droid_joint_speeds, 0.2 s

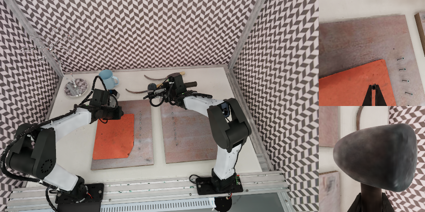R joints 23 108 69 4 -4 -80, 478 -85 127, 71 39 -59, 61 8 79, 24. L joints -19 94 55 -17 14 -13, 363 141 82, 42 -40 -82, -25 -91 32, 5. Camera -97 -43 847, 54 -2 -84, -5 -100 -1

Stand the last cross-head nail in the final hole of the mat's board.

[0.00, 0.00, 0.00, 0.00, 0.00, 0.00, 1.00, -0.14, 0.19, -0.44, 1.33, 0.00, 0.71, 1.00]
